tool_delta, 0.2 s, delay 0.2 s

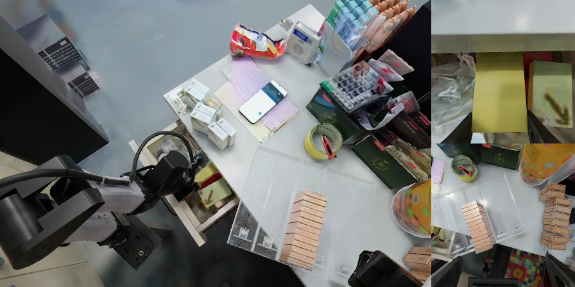R 266 452 -60, 29 88 38, 78 2 -63, 92. L -66 809 169, 46 83 32, 58 -1 -81, 56. Camera 1218, 0 95 32, 100 0 0

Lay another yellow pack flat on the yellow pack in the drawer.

R500500500500500500500 L493498501501498500515
